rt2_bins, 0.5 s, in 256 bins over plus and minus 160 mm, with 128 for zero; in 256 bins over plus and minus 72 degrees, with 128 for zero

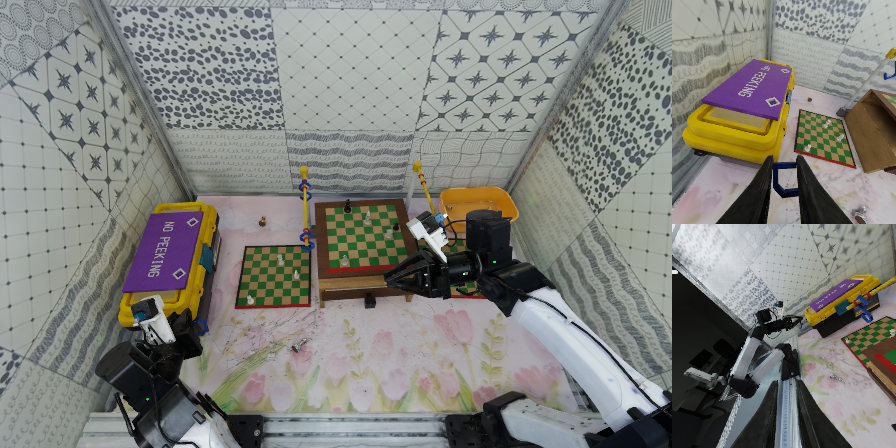R 204 -60 344, -14 99 -10, 79 5 -61, 17. L 184 368 220, 92 15 -36, 22 -97 14, 23. Camera -99 49 879, 63 -1 -78, 0 -100 1

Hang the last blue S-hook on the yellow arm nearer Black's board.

0 100 174 127 131 144 142 205 131 62 187 152 96 78 255
